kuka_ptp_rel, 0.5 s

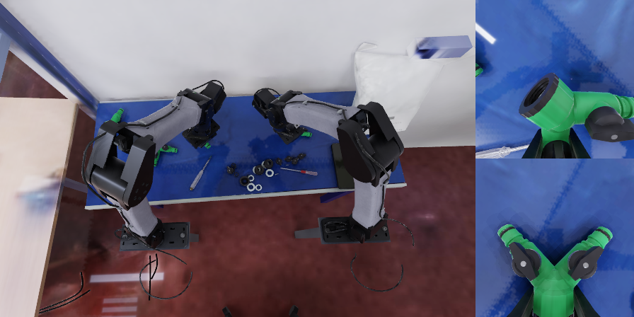R joints 36 121 82 -53 26 97, 341 -144 17, 21 -37 -90, -87 -50 0, 33. L joints -30 108 73 -54 -6 -72, 306 163 47, 6 10 -99, 68 -74 -3, 22. Camera -19 53 802, 32 -1 -95, -3 -100 0

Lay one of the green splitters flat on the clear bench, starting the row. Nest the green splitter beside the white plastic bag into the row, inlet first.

R: PTP_REL {A1 0.07, A2 0.07, A3 -0.02, A4 -0.02, A5 0.03, A6 0.22}
R: GRIP(0.0)
L: PTP_REL {A1 -0.14, A2 0.47, A3 0.05, A4 0.22, A5 0.10, A6 -1.09}
L: GRIP(0.0)
